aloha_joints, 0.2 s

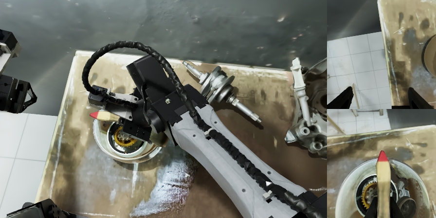R joints 45 105 78 -34 -26 -38, 264 132 126, 0 61 -79, 100 -1 0, 20. L joints 34 79 72 -69 10 34, 247 360 188, 29 -1 -96, -3 -100 0, 79. Camera 93 -5 700, 35 8 -93, 22 -97 0
[0.588, 1.382, 1.258, -1.207, 0.171, 0.598, 0.85, 0.784, 1.841, 1.353, -0.590, -0.446, -0.667, 0.21]

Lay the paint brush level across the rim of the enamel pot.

[0.588, 1.382, 1.258, -1.206, 0.171, 0.598, 0.86, 0.785, 1.847, 1.352, -0.586, -0.442, -0.667, 0.00]
